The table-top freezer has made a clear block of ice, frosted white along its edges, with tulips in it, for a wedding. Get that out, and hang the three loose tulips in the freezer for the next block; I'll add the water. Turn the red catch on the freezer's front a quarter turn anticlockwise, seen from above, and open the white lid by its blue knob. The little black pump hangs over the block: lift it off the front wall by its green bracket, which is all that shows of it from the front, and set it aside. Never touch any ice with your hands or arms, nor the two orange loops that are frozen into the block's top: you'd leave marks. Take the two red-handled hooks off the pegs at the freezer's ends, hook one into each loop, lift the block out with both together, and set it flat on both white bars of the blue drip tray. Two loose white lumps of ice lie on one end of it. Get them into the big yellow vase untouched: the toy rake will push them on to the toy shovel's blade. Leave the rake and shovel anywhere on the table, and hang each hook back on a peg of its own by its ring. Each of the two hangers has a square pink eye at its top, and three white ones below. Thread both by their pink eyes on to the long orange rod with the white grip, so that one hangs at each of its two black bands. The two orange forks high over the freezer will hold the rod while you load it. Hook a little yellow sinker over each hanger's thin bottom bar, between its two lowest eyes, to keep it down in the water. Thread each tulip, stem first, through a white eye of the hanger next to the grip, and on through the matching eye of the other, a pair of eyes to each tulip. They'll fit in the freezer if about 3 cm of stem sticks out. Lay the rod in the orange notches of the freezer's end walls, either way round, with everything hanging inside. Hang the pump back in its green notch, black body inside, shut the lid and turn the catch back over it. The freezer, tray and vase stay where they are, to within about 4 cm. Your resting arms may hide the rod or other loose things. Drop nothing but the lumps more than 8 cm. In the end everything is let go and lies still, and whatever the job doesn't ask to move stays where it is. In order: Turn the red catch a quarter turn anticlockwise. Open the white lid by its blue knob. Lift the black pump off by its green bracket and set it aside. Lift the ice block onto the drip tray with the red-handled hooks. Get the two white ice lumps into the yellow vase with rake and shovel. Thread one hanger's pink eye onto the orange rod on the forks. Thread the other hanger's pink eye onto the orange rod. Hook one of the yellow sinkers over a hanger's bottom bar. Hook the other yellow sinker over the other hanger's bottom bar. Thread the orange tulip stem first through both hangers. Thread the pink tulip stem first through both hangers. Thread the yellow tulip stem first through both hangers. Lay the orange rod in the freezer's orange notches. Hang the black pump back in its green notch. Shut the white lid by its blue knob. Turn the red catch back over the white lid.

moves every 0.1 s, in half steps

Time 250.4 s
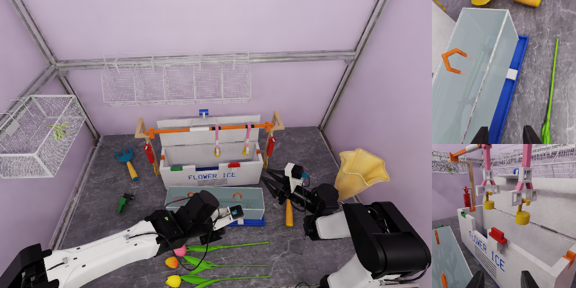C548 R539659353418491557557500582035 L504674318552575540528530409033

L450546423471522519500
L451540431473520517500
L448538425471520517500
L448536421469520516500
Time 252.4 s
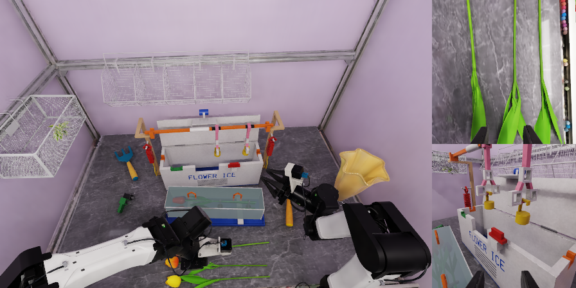C548 R539659353418491557557500582035 L492689297541591504502504400033

L493508482492500500500
L491508482492500500500
L493506484492500500500
L495502490
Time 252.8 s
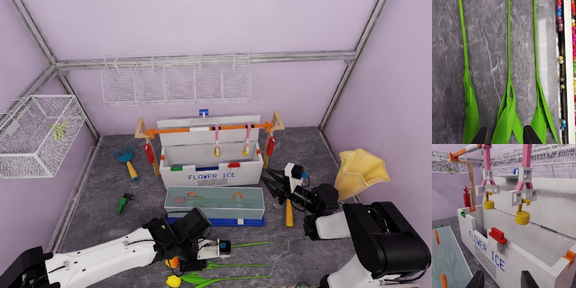C548 R539659353418491557557500582035 L491691295540591502501501400033

L498496494
L496496498
L496496498
L496498500
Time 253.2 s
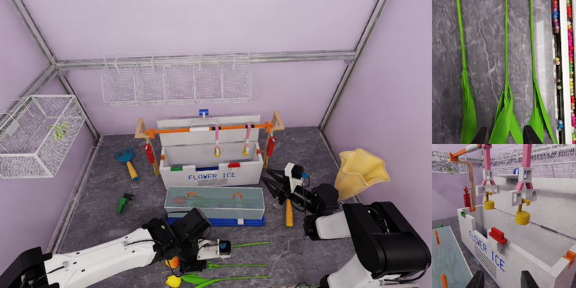C548 R539659353418491557557500582035 L492690295541591501501500400033

hold
hold
hold
hold
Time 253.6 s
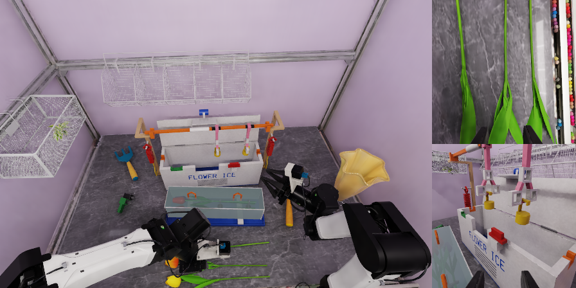C548 R539659353418491557557500582035 L491690294541591501501500400033

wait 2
L502504500502500500493
L506510500502500500493
L512524501
L522534505
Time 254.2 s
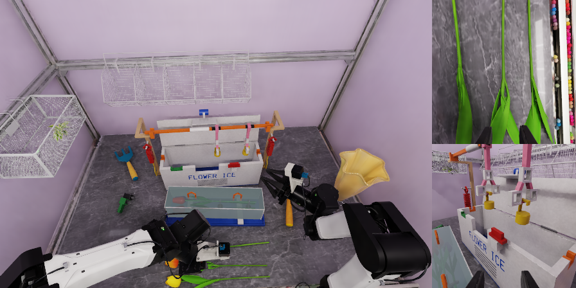C548 R539659353418491557557500582035 L491692293541591500501499400027

L528546507
L530548509
L527538511504496498500
L527528513506496496500
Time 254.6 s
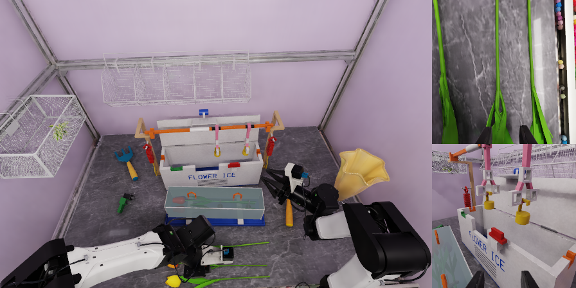C548 R539659353418491557557500582035 L494698292540592498501498400027

L523524515506496496500
L519524515506496498500
L515524513506498500500
L515524513506498500500
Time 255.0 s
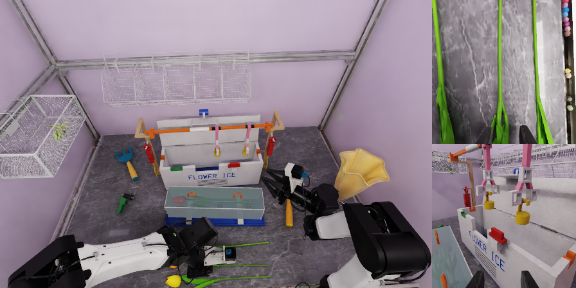C548 R539659353418491557557500582035 L496701293541591499501498400027

L513524511
L511524511
L511522511
L509516510
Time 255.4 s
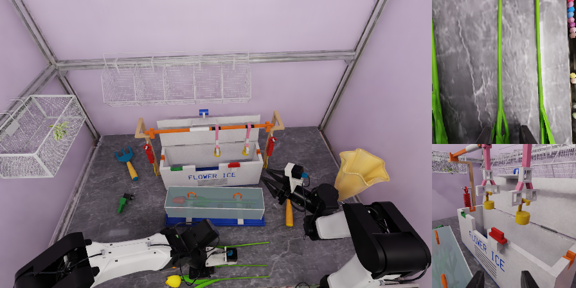C548 R539659353418491557557500582035 L497703293542591499502499400027

L507512510
L505510510
L503510510
L504510508
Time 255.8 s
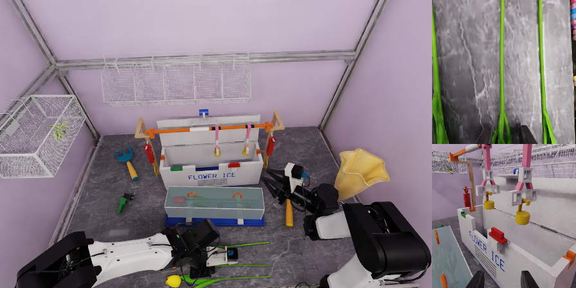C548 R539659353418491557557500582035 L498703294542591500502500400027

L504510506
L504506504
L502502504
hold
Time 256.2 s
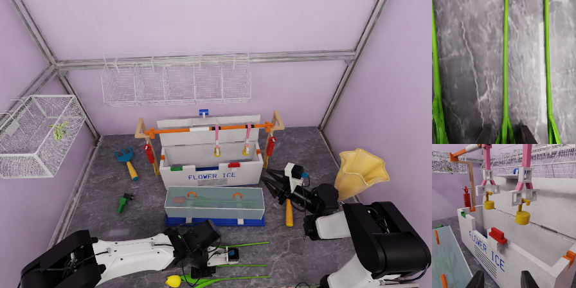C548 R539659353418491557557500582035 L498704294541591502502501400027

hold
hold
L500500500500500500474
L500500500500500502474
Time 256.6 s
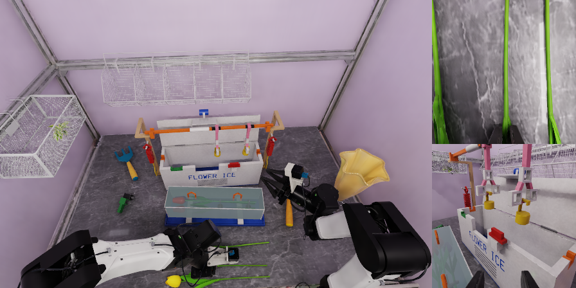C548 R539659353418491557557500582035 L498704294541591502502501400006

L500500500500500502491
hold
hold
hold
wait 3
